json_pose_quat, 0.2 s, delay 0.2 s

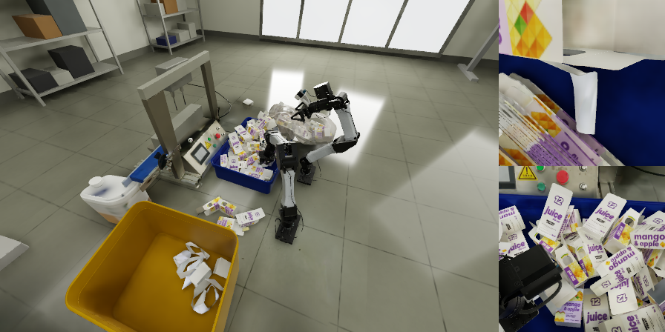R 143 -224 440, 85 -2 -53, 2 -100 7, 95. L 269 -101 102, 25 3 -97, -74 -64 -21, 39. Camera -44 810 1017, 30 -65 -70, -91 -42 0
{"right": {"position": [0.143, -0.224, 0.440], "rotation": [0.026, 0.874, 0.029, 0.484], "gripper": 0.095}, "left": {"position": [0.269, -0.101, 0.102], "rotation": [0.066, -0.900, 0.417, -0.109], "gripper": 0.039}}

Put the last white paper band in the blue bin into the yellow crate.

{"left": {"position": [0.285, -0.112, 0.066], "rotation": [0.092, -0.886, 0.429, -0.148], "gripper": 0.038}}
